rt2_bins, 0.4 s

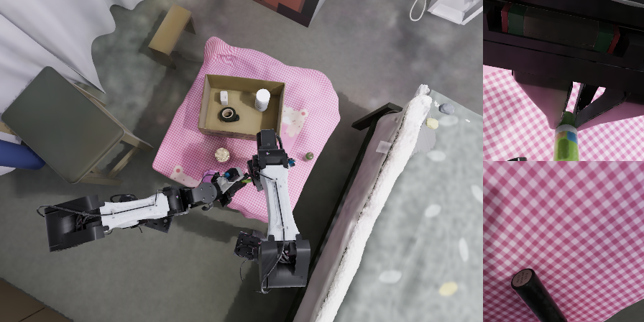R 239 -125 85, -13 10 -99, -80 -60 4, 13. L 207 -82 102, 52 -71 -48, -71 -67 22, 14. Camera 154 -94 930, 15 4 -99, 29 -96 0

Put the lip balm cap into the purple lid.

0 137 115 122 115 121 125 255 126 130 129 127 128 128 255
